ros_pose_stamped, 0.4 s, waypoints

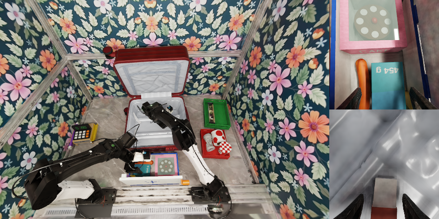R 444 -68 54, 32 -37 -87, -75 -66 0, 59. L 129 66 95, -15 -53 -83, -99 7 13, 69. Camera -135 -72 897, 64 0 -77, -2 -100 -2
right_pose: {position: {x: 0.4438, y: -0.0676, z: 0.0537}, orientation: {x: 0.881, y: -0.401, z: 0.229, w: 0.105}}
right_gripper: {position: 0.0591}
left_pose: {position: {x: 0.1290, y: 0.0658, z: 0.0946}, orientation: {x: 0.667, y: -0.687, z: 0.145, w: 0.250}}
left_gripper: {position: 0.0693}

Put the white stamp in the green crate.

right_pose: {position: {x: 0.4422, y: -0.0690, z: 0.0430}, orientation: {x: 0.879, y: -0.406, z: 0.224, w: 0.112}}
right_gripper: {position: 0.0597}
left_pose: {position: {x: 0.1347, y: 0.0695, z: 0.1603}, orientation: {x: 0.667, y: -0.690, z: 0.145, w: 0.241}}
left_gripper: {position: 0.0694}
